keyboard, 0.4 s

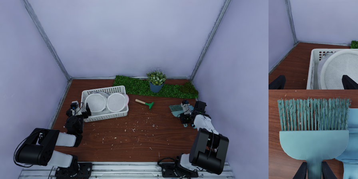R 330 819 430, -9 87 49, 99 3 12, 27. L -373 738 478, -22 6 97, 98 3 21, 93. Camera 884, -1 77 64, 100 1 0

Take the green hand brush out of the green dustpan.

R> a46 f1 s15 e1 x11
